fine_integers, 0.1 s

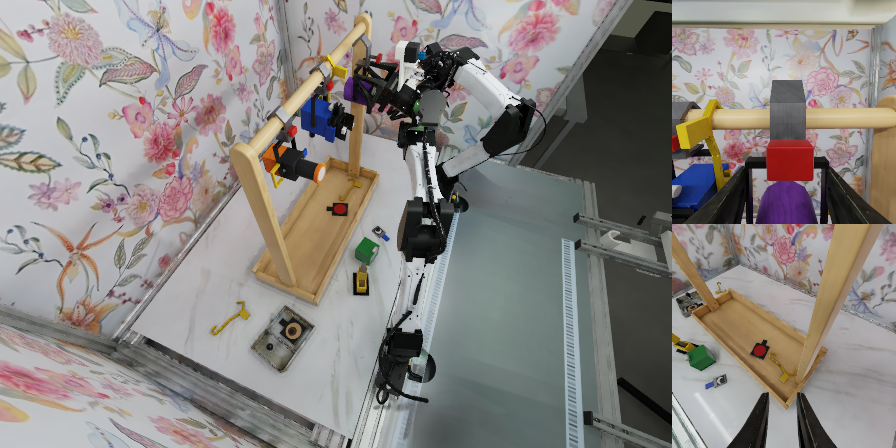R 238 -305 316, 67 54 -51, 62 -78 -2, 24. L 296 -151 514, 93 -3 36, -4 -100 0, 64. Camera 92 508 883, 22 -52 -83, -92 -38 -1
23819,-30502,31633,-23380,-7965,-13155,2386,29557,-15127,51447,17593,-347,25680,6366

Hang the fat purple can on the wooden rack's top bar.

23813,-30512,31610,-23383,-7964,-13150,2362,30312,-15038,51623,17677,-470,25675,5186
